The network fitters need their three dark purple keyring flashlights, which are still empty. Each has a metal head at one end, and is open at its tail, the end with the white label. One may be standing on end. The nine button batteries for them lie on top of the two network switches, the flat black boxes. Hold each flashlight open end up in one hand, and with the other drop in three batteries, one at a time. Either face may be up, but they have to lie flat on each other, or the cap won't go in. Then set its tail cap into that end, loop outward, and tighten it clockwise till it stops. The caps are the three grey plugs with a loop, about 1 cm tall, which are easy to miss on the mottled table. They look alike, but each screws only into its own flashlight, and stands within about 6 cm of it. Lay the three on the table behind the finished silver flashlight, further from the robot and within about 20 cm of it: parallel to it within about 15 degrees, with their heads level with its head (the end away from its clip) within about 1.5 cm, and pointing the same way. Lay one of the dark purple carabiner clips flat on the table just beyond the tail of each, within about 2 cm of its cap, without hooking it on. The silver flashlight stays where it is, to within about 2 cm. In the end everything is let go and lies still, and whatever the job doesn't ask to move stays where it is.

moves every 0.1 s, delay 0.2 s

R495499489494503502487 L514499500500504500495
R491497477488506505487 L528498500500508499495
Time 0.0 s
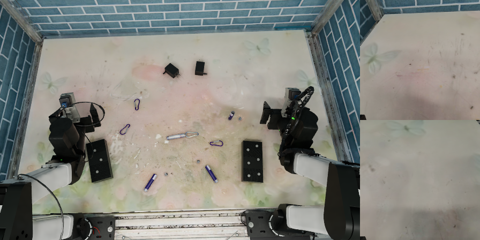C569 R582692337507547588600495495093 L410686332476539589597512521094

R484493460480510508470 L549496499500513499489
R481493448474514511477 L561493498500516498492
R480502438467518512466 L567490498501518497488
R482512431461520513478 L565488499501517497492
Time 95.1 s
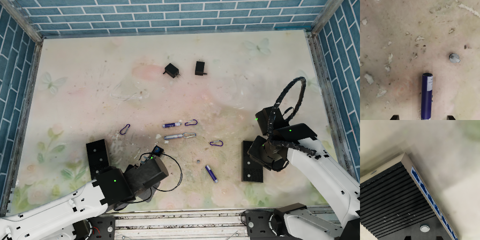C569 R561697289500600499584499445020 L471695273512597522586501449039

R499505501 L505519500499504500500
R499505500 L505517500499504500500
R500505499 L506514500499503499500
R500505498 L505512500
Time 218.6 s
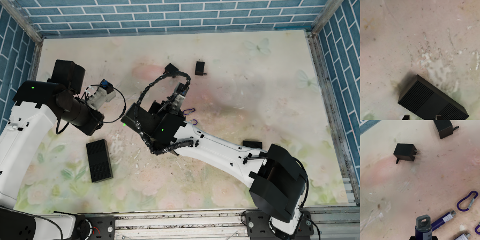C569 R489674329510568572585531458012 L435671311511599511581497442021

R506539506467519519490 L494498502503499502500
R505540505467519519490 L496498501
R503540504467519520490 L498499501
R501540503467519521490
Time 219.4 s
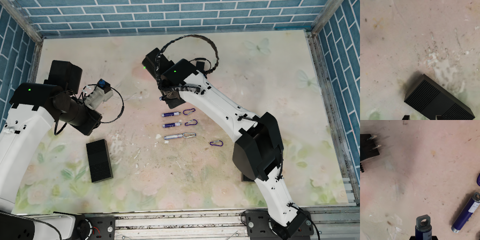C569 R489687344490596528541530414012 L433670312509599514582501443021

R498526490479508510490
R499519488485503505490
R501515486489501501490
R502514487491499499490
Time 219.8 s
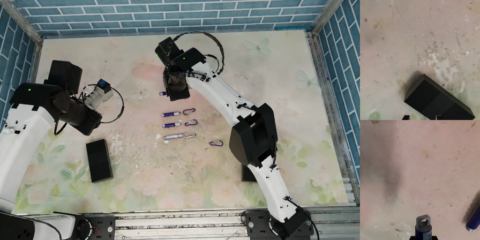C569 R488692347476596512523518404012 L433670312509599514582501443021

R503514489492499498490
R504514490493499498490
R504514492494499498490
R504511494495499498490
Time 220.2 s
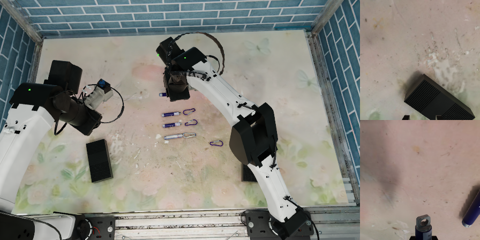C569 R488693346474596509522514404012 L433670312509599514582501443021

R503508496497499499490
R501503498
hold
hold
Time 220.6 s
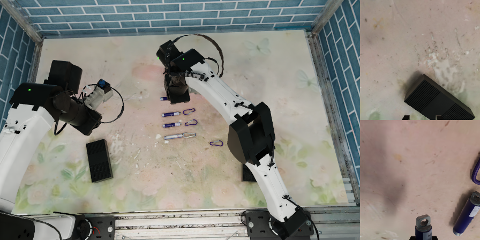C569 R489696344476597503523509403012 L433670312509599514582501443021

hold
R502505501501500500504
R504511500501501500500
R505515500501502500509
R503509502502502501500
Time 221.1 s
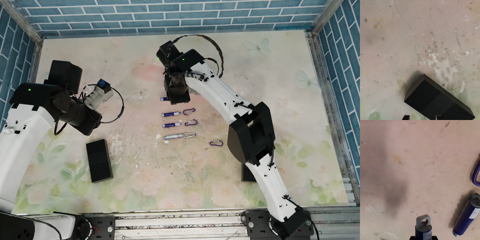C569 R489698343477597503523508403012 L433670312509599514582501443021

R500500507505502503500
R499494509505502503500
R499497507504502502500
R499500507503502501500
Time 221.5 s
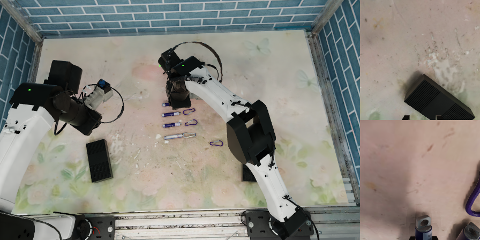C569 R490704341478597501523506403012 L433670312509599514582501443021

R500500505502502501500
R500503503502502500509
R500505502
R500505501501502500514
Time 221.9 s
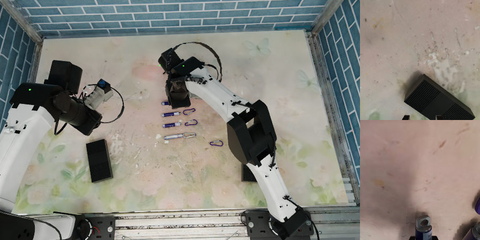C569 R489704343476597503523509403012 L433670312509599514582501443021

R501506501
R501504501501502500494
R500501502501502500486
R500501502501502500492
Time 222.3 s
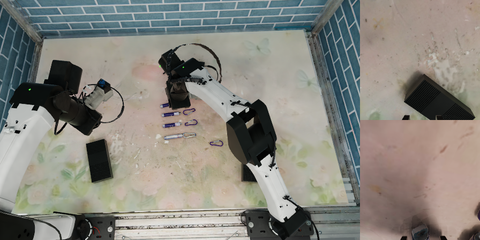C569 R489705343476597503523509403023 L433670312509599514582501443021

R501500502
R501500502
hold
hold
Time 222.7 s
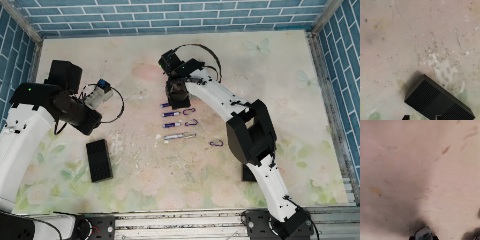C569 R489706343476597503523509403013 L433670312509599514582501443021

hold
R501500501501501499509
R501500501501501499509
R501500500500500499505
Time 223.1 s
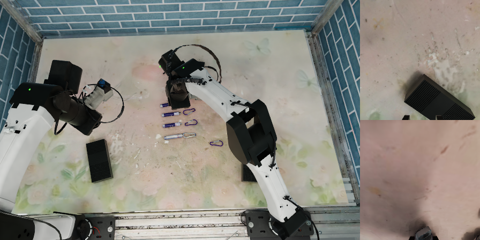C569 R489706343475597504521510403014 L433670312509599514582501443021

R503501498
R502500498
R502500498
R502492498
R501483499
R504473496500495498500
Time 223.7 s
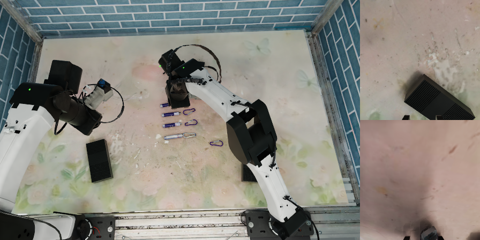C569 R489705344475597505521511403021 L433670312509599514582501443021

R504463497502491499500
R511466491504475497505
R517470484505461495505
R522472479507451493508
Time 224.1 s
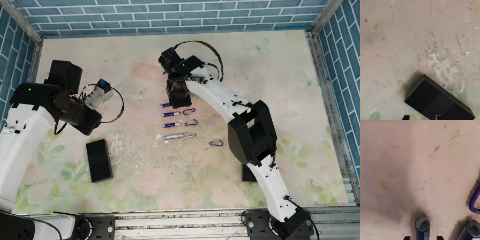C569 R491702342479598502525508404022 L433670312509599514582501443021

R525475477507446493505
R527479477508443492507
R526481479508442492505
R527483479508441492507
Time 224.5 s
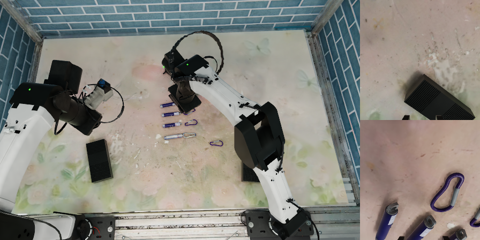C569 R499698334488599497569506428031 L433670312509599514582501443021

R527483480508441493500
R527485480508441494505
R525486482509440496500
R521487485509439500500
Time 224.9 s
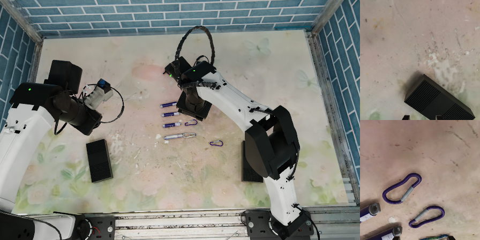C569 R509697326498600495595500468038 L433670312509599514582501443021

R518489488508439503500
R516491490508439506500
R514493490507438507500
R516494489507438507500
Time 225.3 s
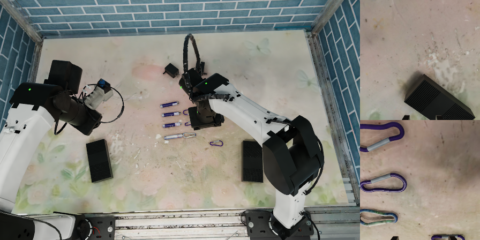C569 R518696317503600498597497524040 L433670312509599514582501443021

R514494488506438508500
R514496486505438509500
R513496485505438509500
R510497487504444509500
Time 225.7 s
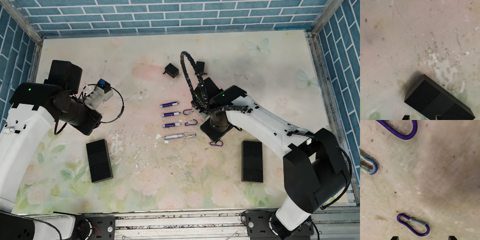C569 R528696311502600500569499572040 L433670312509599514582501443021

R506496489504450508500
R498495496503465508500
R494495500502478507500
R491495503502488507500
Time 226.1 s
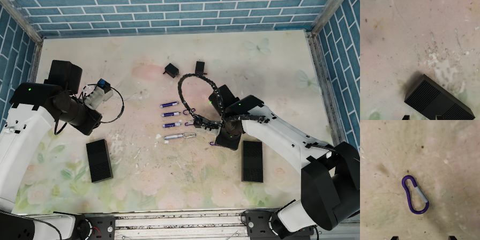C569 R535697306498600500526500597040 L433670312509599514582501443021

R491495502501493506500
R492495501500496506500
R492495501500498506500
R493495501500499505500
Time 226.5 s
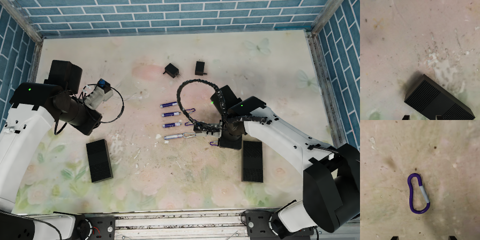C569 R534697306496600501513499599040 L433670312509599514582501443021

R495495502501500503500
R496496502
R498498502
R498498502
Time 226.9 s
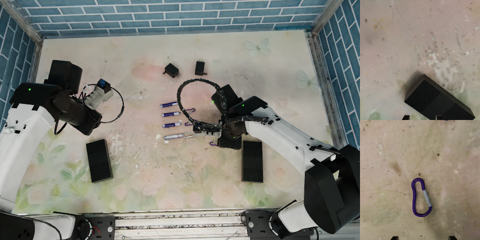C569 R533696306492600500512500599040 L433670312509599514582501443021

R499498502
R499499502
R499499502
hold
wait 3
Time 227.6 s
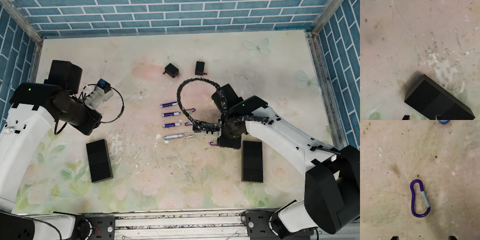C569 R533696307491600501512500599040 L433670312509599514582501443021

hold
R499509499
R498515499
R499517498
R500522495498499499500
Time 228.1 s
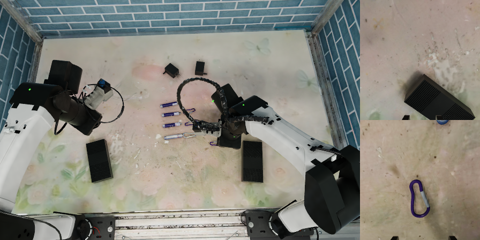C569 R532696307491600502513499599040 L433670312509599514582501443021

R501524493497498498500
R501525493497498498500
R501524492497498498500
R500521492497498498500
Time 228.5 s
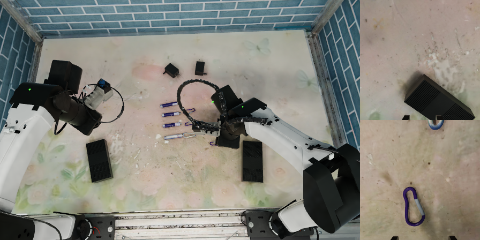C569 R532699308490599504513498599040 L433670312509599514582501443021

R500520492497498498500
R501521492497498498500
R502521491496499497500
R502519491496499497500
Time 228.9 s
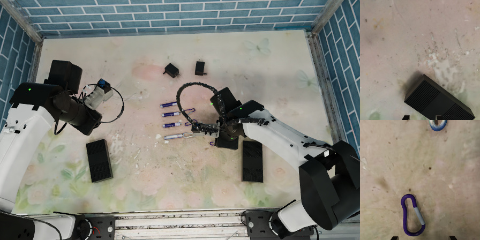C569 R531701308489599504513497599040 L433670312509599514582501443021

R502516492496499498500
R502513492496499498500
R503513491496499497500
R503513490496499497500
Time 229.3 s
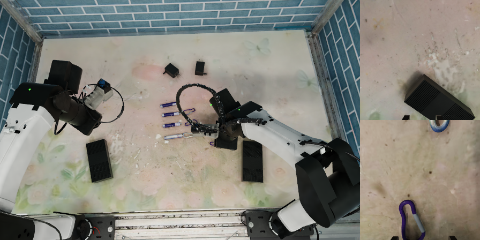C569 R531703308489599504513497599040 L433670312509599514582501443021

R503513490496499497500
R503511491496499498500
R502507495
R501502498
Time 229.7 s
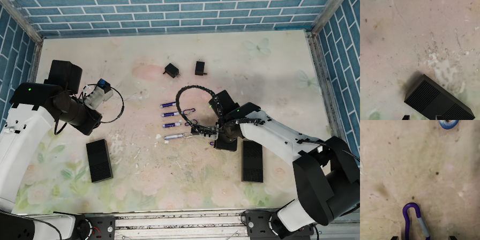C569 R532705307491600502512499599040 L433670312509599514582501443021

R501502498
R501502499
R501502498
R501502498
R501502498
R501502498500499499460
R501502498500499499460
R501502497499499499480
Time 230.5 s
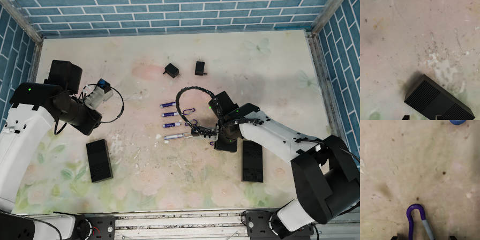C569 R532706307491600502512500599030 L433670312509599514582501443021

R501501498499499499481
R501501498499500499481
R501492499
R500484500
R493473512499497499490
R485462527501494500490
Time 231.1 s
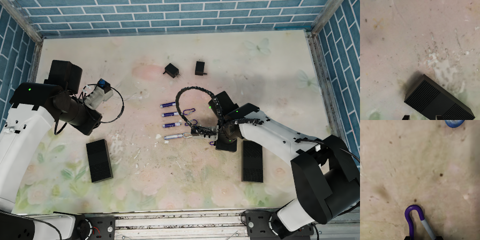C569 R532706306491600501512500599020 L433670312509599514582501443021

R479463538502492501490
R480470536500491500490
R483478529498490499490
R483483529497490498490
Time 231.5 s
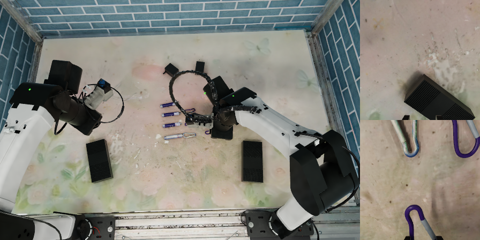C569 R526697316490599503508498600020 L433670312509599514582501443021

R482485531498489499490
R481486532499489500490
R481491531499489500490
R481494531498490500490
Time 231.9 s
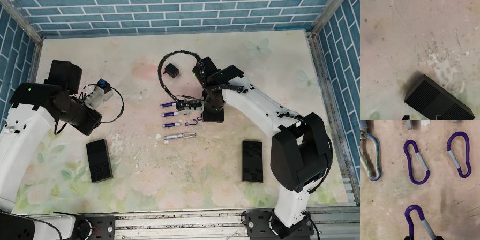C569 R519694328491600501500499600020 L433670312509599514582501443021

R481497532498490500490
R482502529498490500490
R485504524498491500490
R488504518498492500490
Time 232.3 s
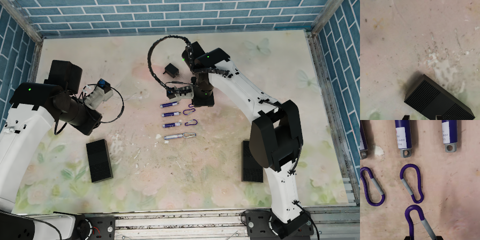C569 R512695341491600501491498600020 L433670312509599514582501443021

R492500511498494500490
R497501503498495500490
R500503498498497500490
R500504497
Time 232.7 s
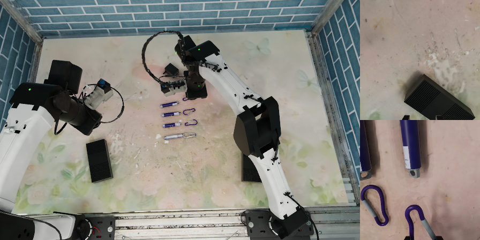C569 R507700348492600500485499599020 L433670312509599514582501443021

R500506498
R499504499
R498503501
R498503501
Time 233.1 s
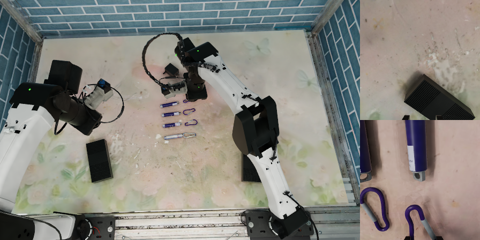C569 R508702347493600498484501599020 L433670312509599514582501443021

R498504501
R498503501
R497501502
R497498503
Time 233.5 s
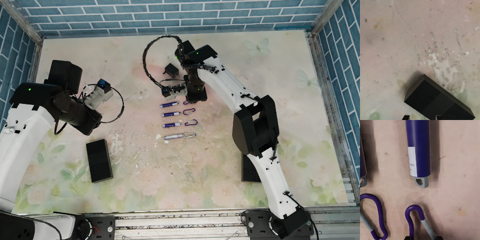C569 R508705347493600497484502599020 L433670312509599514582501443021

R498497501
R498497501
R498497501
R498497501
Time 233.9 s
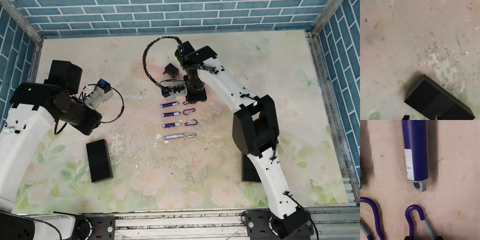C569 R508706348493600498484501599020 L433670312509599514582501443021

R499497500
R499497500
R499497500
R499497500
R500497500
